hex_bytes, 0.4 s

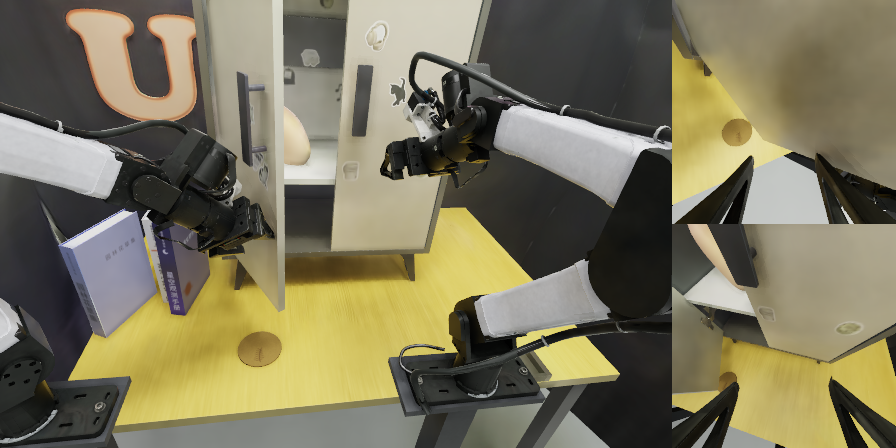R 153 258 650, -32 59 74, 92 1 39, 91. L -122 374 540, 47 70 54, 85 -53 -4, 61. Camera 683, 4 52 85, 100 -7 0

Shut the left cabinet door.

8008008008008008000028D0A0EA438AAA68758558
